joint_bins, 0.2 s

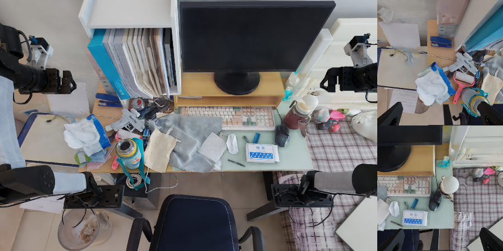R joints -13 75 97 -84 -7 -11, 270 -428 373, 48 1 -88, -1 -100 -2, 95. L joints 13 76 98 -84 7 12, 271 431 378, 49 0 -87, 0 -100 0, 95. Camera -153 28 895, 48 1 -88, 0 -100 -1

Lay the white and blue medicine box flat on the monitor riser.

127 123 118 133 124 120 255 128 128 128 128 128 128 255
